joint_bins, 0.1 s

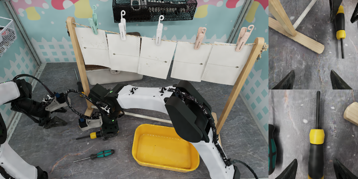R joints 56 128 100 -48 -14 -46, 235 120 31, -7 33 -94, 97 24 1, 66. L joints 19 96 59 -57 40 95, 286 290 72, 16 -63 -76, -97 -26 1, 66. Camera -124 2 698, 67 -2 -75, -3 -100 0

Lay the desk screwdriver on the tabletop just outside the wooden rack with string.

128 128 128 128 128 128 183 128 128 128 128 128 128 183
